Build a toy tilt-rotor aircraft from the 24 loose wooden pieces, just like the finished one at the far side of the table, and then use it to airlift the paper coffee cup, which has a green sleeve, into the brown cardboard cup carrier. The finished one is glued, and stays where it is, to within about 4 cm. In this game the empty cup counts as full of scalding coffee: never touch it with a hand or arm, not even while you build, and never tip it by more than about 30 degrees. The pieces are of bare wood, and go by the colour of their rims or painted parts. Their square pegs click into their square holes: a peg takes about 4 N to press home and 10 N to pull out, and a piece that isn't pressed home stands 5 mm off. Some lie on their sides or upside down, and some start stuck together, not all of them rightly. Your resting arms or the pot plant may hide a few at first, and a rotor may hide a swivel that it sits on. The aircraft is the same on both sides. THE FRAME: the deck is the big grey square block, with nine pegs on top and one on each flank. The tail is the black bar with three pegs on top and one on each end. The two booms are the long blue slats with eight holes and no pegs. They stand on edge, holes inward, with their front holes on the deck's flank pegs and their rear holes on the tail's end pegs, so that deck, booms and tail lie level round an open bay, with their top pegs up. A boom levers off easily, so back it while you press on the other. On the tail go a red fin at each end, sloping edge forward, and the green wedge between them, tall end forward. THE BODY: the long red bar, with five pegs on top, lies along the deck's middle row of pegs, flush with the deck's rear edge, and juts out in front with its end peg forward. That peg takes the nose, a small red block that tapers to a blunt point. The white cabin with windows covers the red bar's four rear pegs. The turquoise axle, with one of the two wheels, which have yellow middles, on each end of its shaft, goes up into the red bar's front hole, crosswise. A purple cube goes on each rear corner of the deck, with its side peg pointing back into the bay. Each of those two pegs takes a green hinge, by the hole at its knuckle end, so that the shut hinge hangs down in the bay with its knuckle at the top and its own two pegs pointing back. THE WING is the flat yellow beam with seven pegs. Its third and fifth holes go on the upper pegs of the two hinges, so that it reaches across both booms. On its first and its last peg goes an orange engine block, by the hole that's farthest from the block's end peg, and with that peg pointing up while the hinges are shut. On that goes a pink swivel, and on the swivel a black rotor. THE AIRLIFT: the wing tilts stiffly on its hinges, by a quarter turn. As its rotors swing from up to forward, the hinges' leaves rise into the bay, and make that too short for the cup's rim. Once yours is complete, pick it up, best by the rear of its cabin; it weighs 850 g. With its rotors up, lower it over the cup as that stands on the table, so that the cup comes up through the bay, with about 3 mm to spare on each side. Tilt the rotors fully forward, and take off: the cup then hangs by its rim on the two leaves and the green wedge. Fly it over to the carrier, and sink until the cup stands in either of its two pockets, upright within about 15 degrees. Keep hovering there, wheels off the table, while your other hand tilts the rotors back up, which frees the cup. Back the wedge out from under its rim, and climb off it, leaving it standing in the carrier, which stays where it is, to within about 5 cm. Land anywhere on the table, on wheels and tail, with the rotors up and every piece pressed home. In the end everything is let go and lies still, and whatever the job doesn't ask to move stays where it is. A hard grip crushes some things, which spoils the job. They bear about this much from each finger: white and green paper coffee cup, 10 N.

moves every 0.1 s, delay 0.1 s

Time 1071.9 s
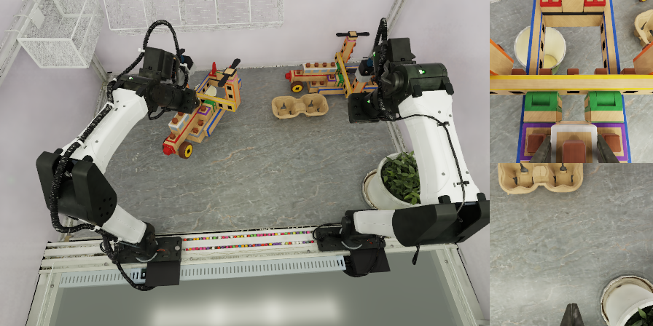C562 R573646362498591541600500505000 L459658387532579553592489462031

L481493517511489507490
L482493517511489507490
L483492517510490507490
L485491517509491506490
L488491515509493505490
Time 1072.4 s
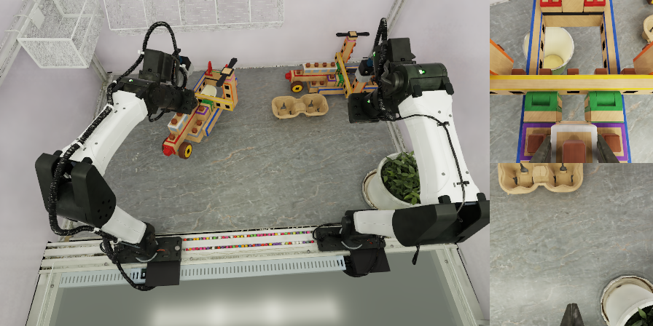C562 R573646362498591541600500505000 L457659388527578556594492466031

L490491513508495504490
L493493510506496504490
L495494507504497503490
L497496504502498502490
L499497502
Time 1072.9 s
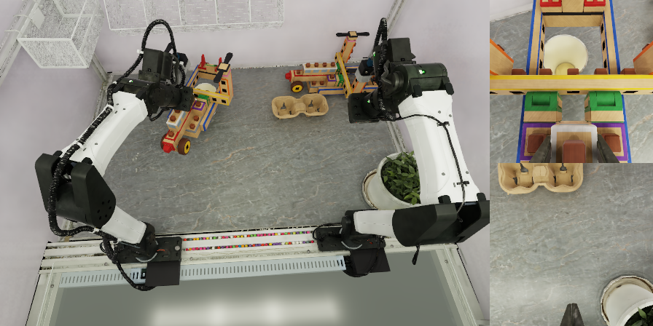C562 R573646362498591541600500505000 L455657391521576562595497470031

L501497501
L501497501
L502497500
L501497501
L498500502
L494502503501499500490
L493502503
L494503503
L493505503502500500490
L491506503
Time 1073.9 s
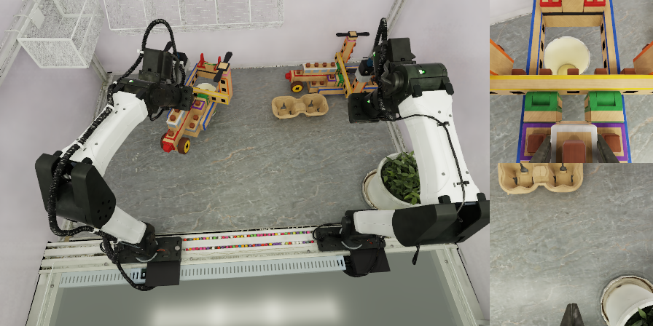C562 R573646362498591541600500505000 L455657391521575563596498471031

L490508503
L491510501
L493511500
L495511499
L495511498
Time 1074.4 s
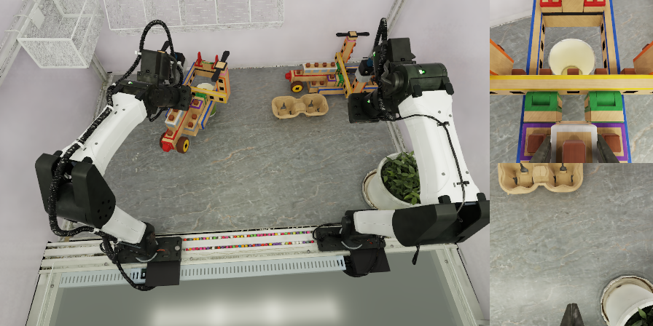C562 R573646362498591541600500505000 L453658392520574564596499472031

L495509499
L495507499
L496506499
L496505499
L496506499
